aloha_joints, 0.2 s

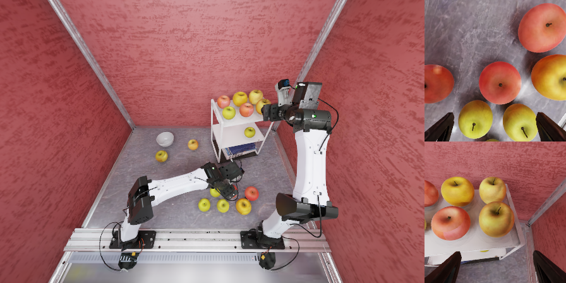R joints -8 99 130 -61 -11 -12, 442 -331 435, 87 7 -49, 13 -99 10, 87. L joints -65 121 107 -55 -2 -6, 215 -144 111, 19 -31 -93, -85 -52 0, 91. Camera -52 -62 799, 64 -1 -77, 0 -100 1
[-1.140, 2.120, 1.876, -0.955, -0.043, -0.107, 1.00, -0.134, 1.720, 2.261, -1.068, -0.195, -0.215, 0.95]

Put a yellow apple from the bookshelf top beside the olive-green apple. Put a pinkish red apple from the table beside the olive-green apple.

[-1.151, 2.161, 1.903, -0.967, -0.043, -0.100, 1.00, -0.126, 1.765, 2.281, -1.063, -0.191, -0.211, 0.94]
